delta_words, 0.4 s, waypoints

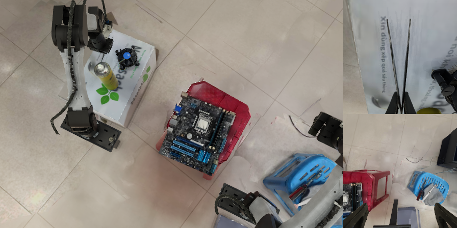R 427 784 126, 23 88 43, 89 -1 -45, 93. L -304 1284 559, 1 100 -2, 96 -2 -29, 10. Camera 1552, 0 98 20, 100 0 0

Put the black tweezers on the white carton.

L right 5 down 28 away 26 tipaway 5 cw 1 tipright 1 close 10
